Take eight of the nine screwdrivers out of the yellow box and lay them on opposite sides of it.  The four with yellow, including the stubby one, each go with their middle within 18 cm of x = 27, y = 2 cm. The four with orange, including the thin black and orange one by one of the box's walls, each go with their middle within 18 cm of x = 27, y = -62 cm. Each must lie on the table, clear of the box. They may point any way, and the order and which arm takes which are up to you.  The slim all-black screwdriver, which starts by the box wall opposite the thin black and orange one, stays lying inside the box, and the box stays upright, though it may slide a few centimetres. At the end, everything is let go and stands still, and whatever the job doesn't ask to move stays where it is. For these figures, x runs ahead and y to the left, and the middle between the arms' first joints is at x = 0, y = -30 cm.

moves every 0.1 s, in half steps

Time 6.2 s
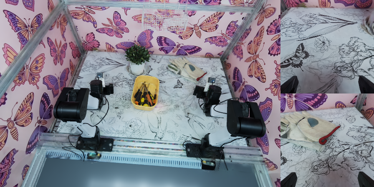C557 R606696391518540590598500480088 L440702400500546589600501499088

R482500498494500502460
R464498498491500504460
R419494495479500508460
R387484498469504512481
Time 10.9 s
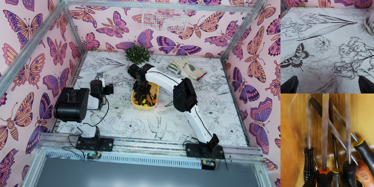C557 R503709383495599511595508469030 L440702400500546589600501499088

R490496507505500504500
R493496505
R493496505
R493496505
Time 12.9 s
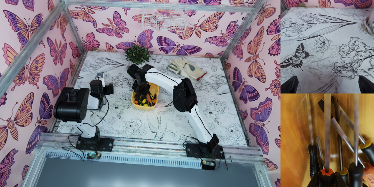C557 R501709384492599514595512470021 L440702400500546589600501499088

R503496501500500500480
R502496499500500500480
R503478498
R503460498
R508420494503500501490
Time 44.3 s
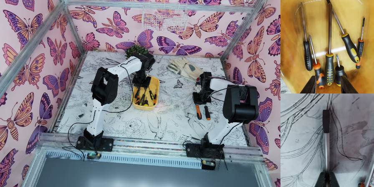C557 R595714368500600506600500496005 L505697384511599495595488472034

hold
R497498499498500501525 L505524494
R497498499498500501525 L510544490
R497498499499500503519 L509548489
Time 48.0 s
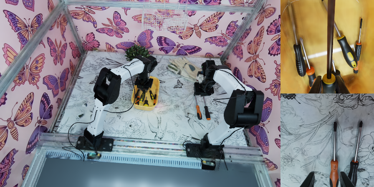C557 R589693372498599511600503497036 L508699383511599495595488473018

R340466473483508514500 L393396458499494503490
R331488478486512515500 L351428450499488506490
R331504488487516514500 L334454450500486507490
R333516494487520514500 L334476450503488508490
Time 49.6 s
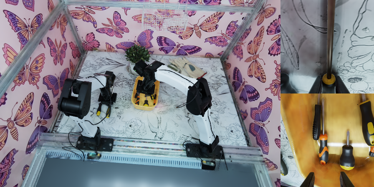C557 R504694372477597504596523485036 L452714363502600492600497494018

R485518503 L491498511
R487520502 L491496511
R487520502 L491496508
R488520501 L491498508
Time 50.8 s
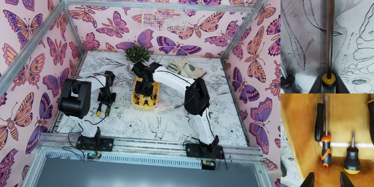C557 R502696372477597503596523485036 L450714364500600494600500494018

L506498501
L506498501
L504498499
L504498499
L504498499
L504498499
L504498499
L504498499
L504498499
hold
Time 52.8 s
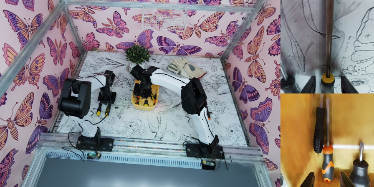C557 R499704373477597505596524484036 L451714365500600495600500494035

R492548491
R494542492
R496540491
R498540490
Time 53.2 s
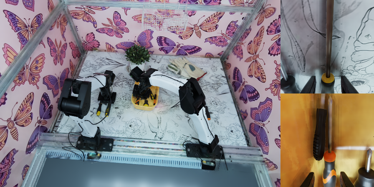C557 R498708374476597505596525484036 L451714365500600495600500494035

R498542487
R498542487
R498534487
R500528486
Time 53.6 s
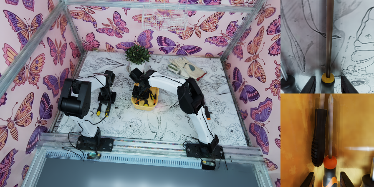C557 R497710374476597505596525484036 L451714365500600495600500494035

R503524486
R504522485
R504522485
R504522485
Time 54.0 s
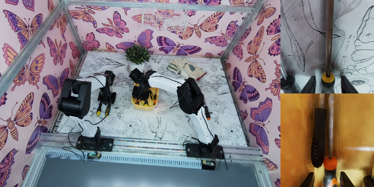C557 R497711374476597505596524484036 L451714365500600495600500494035

R504520488
R502514492
R502506496
hold
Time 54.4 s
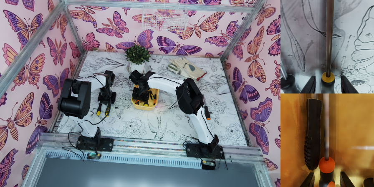C557 R497713372477597504596523484036 L451714365500600495600500494035

hold
R502500499498502501464
R502500499498500501464
R500500500500500500479
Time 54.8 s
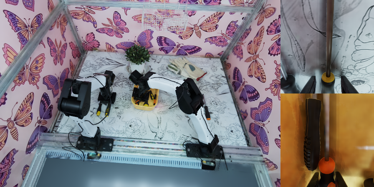C557 R497713372477597504596523484021 L451714365500600495600500494035

R502500499500500500479
R502500499500500500479
R504482499
R506466498
R510422498
R514380500
R530354498 L500482500
R549342497505500507490 L500464500
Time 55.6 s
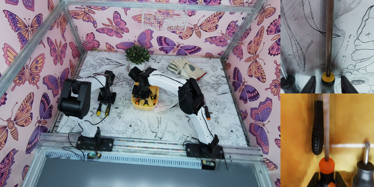C557 R499704372479598503596521484021 L451713365500600495600500494035

R600368482503498501490 L507422503502498499492
R639400479502496496490 L513386508503494498492
R670440472499492491490 L553378520507490495495
R677468467499490488490 L589390519504486495500
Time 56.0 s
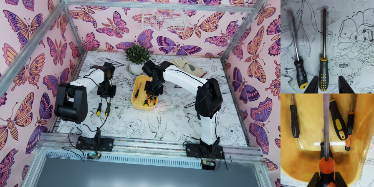C557 R520693368482598502597518483021 L455697369502600502600498496027

R672480471500486490490 L630432522498482494500
R668480471503484491490 L648464527497474492500
R667478477506482491490 L656496535495468493500
R667480477506482488490 L661510542498466494500
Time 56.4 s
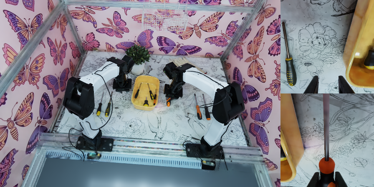C557 R548693364489599499598511484021 L480689374507600504600493500027

R667496474505480487490 L662510551504466495500
R663510472504480488490 L664512557505466494500
R643542474504478488490 L648524555507466495500
R618564484506478488490 L630536551508468497500
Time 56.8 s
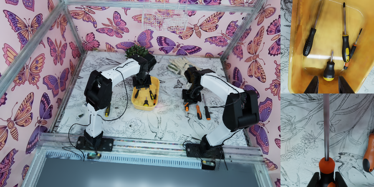C557 R575700357496600495599504486021 L508690381512599508599487510027

R570574500509478492490 L588542539506474501500
R539572514513482494490 L556540532504478502500
R515550529515486497490 L527528525505484504500
R508540529513492498490 L512518524505488504500
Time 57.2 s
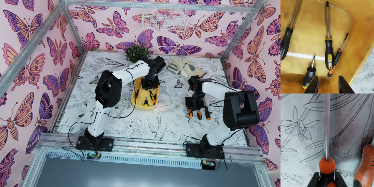C557 R581712355500600495600500494021 L517695383512599509597486518027

R505516528512496499490 L505514521505492504500
R504502524510498500490 L504514519505496504500
R504494517507498500490 L503516518505496504500
R505494511 L503514518503498505500
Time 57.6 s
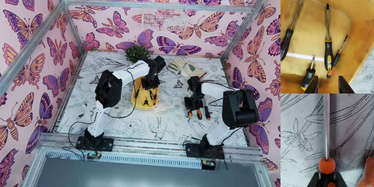C557 R581714357500600499600500495021 L518695384512599510597486520027

R505494507 L503514515
R506494505 L502510510
R505494504 L499504503
R503494505
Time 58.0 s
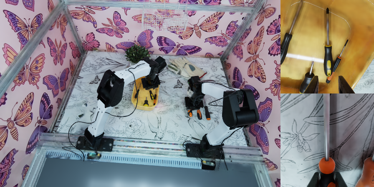C557 R581714357500600499600500495021 L518697385510599511597488520027

R501494504
R501494504
R501494504
R499494503
R498494504
R498494504
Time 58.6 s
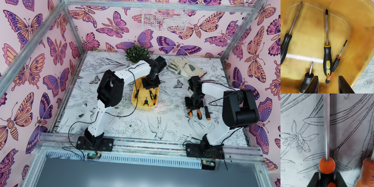C557 R582714358500600499600500496021 L518696385510599511597488520027

R499496503
hold
hold
hold
R499500498500500500518 L499526506508498502500
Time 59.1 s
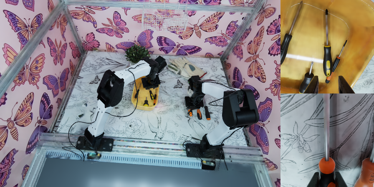C557 R582714358500600500600500496022 L518696386510599512597488520027

R499500498500500500518 L500550510516496501500
R499500498500500500516 L497550509514494503500
L503542515513496501500
L514524524514498495500
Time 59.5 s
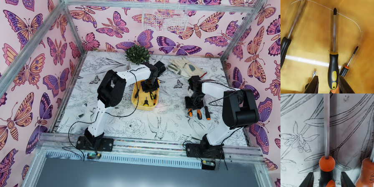C557 R582714358500600500600500496038 L517704386508599515597489522027

L512534521509498496500
L505544511
L500546507
L499540506
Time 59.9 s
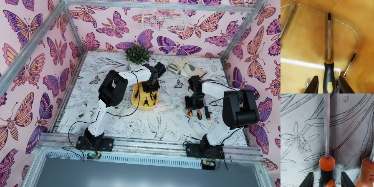C557 R582713358500600500600500496038 L519708388509598517597488522027

L499532506
L499530506
L498530504
L496534501
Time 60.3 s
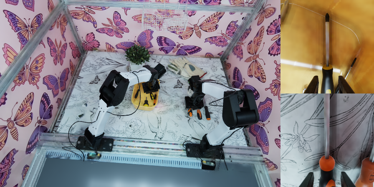C557 R582713358500600500600500496038 L519711389509598518597487521027

L494530499
L494522499
L494516499
L496514498
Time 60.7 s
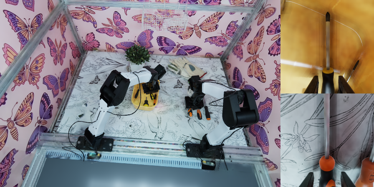C557 R582713358500600500600500496038 L519712389509598518597487521027

L496514498
L494514499
L493512497
L496510498
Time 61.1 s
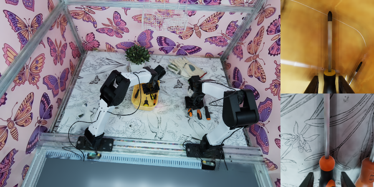C557 R582713358500600500600500496038 L519714389509598518597487521027

L499504498
L497504499
L497504499
L497504499
L499504498
L499504498
L499504498
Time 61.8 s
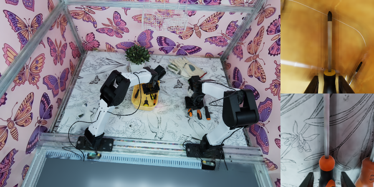C557 R582714358500600500600500496038 L519714389508598518597488521027

L499504498
L499504498
L499504498
L499504498500500500472
L499504498500500500472
L501502497499500498485
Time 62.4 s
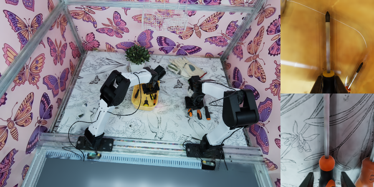C557 R582714358500600500600500496038 L519714389508598519597488521016

L501502497499500498485
L501502497499502498485
L501488494
L501472494
R501482502 L498430490
R501464502 L495388486
R493422505503502498472 L491352484
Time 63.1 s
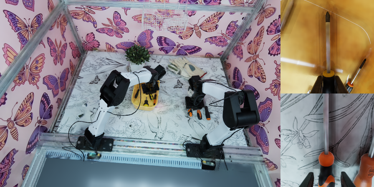C557 R582711357500600499600500496032 L518711388505599516597491522015

R487386514509502496472 L487328485503500493490
R455378529513504491484 L448342468504504495490
R421390533515506487500 L410368448502508499490
R383432542513510484500 L370414429499516503490
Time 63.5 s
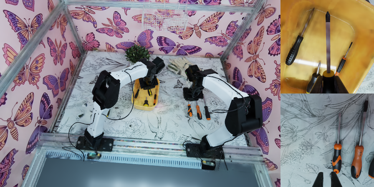C557 R575694363502600510600498497010 L514694385507598518597489520015

R369466550514516481500 L348448428497520507490
R362494561514520478500 L344472433499524506490
R359504571520524476500 L356480440501528502490
R359504578526524477500 L367498446504530499490
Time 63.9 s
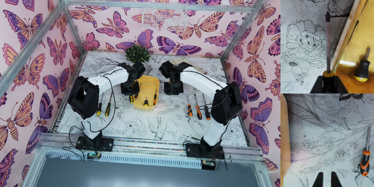C557 R547690373512598519599489495010 L483694371499599512599499514015

R362506581528524478500 L378512451505532497490
R378518573527522479500 L409544463507532495490
R395528563525520480500 L437566476507532495490
R435534543518516480500 L479570498510530493490
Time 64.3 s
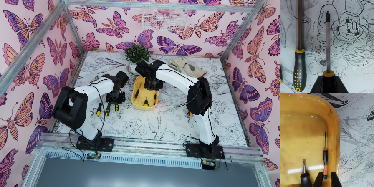C557 R524692384519593530598484487010 L464706360496600508600504503015

R460532530513514484500 L503562515510524490490
R490520517508510487500 L522536531515516487490
R501512512506508491500 L523524533514510488490
R503508508504504492500 L518506526511506488490
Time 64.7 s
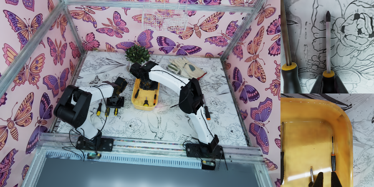C557 R521695386524591532596481482010 L463714361498599512600503496016

R500508507503502493500 L515496519508504490490
R499508506501502494500 L512492511503504493490
R497510507 L512492511503504493490
R498512504 L512492511503504493490
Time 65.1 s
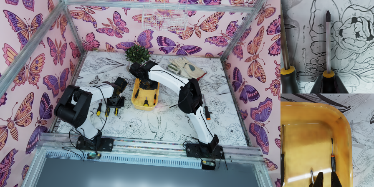C557 R521695387526591533596480480010 L464715362498599513600503495016

R500510500 L512492511503502493490
R499504498 L511492509503502493490
L510492510503502493490
L510492510503500493490
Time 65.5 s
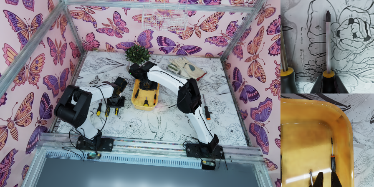C557 R521696387527591533596478480010 L464715363500599513600501494016

L507492507
L504494502
L500494500
L498494501
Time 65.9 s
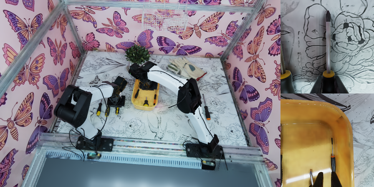C557 R521695387527591533596479480010 L465714364502599514600499494015

L497496499
L498498497
L497500495
L497500495
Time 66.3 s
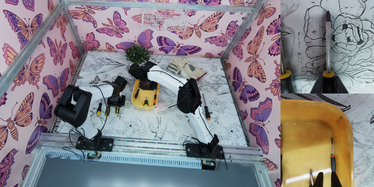C557 R521695387527591533596479480010 L466714364502599514600499494015

L498498497
hold
hold
hold
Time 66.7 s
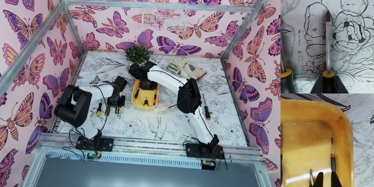C557 R521695387527591533596479480010 L465714363502599513600499494015

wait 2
R508518502492498491500 L499498503502500499518
R515536504483498485500 L499498503502500499518
R525552505474498479500 L498498501502500499516
R533560499467498474500
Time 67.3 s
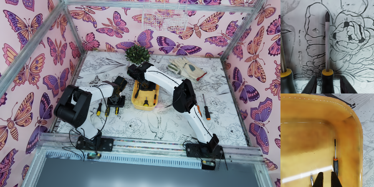C557 R520701388532591528594472483010 L465714363502599514600499494032

R541552496472498481500
R543542495479500488500
R539530493487500495500
R528524495492500498500
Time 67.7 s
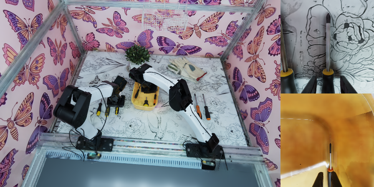C557 R526710388541589519591462486010 L465714363502599514600499494033

R516516501
R505498507500498507500
R504494509501500509500
R504498509501500509500
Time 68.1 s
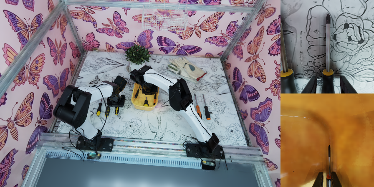C557 R527712388541589518591460487010 L465714364502599514600499494033

R505496507501500509500
R506502508500502507500
R506508508500502507500
R507510507500502507500
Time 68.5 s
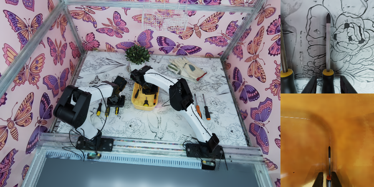C557 R527713389541589519591461487010 L465714363502599514600499494033

R507508507500502507500
R504504502499502506500
R504504502497502507500
R503504501497502507500
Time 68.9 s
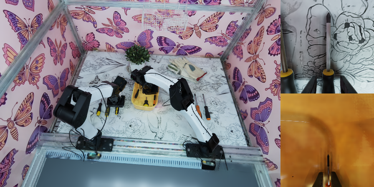C557 R527713389540589520591462487010 L465714363502599514600499494033

R503504501497502507500
R503504501496502505500
R503502501
R503502501
